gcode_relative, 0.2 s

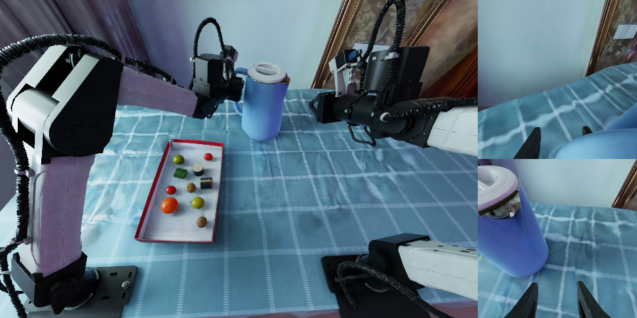R 379 -249 185, 86 15 -49, 18 -98 0, 40. L 560 -29 147, 86 -46 -23, -46 -89 5, 41. Camera -17 -5 462, 60 -4 -80, -4 -100 2

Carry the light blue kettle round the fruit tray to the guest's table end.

T1 G91 G1 X0.0 Y0.0 Z0.0 A0.0 B0.0 C0.0 S39.9
T2 G91 G1 X0.2 Y0.3 Z-0.3 A0.3 B0.0 C-0.1 S0.0
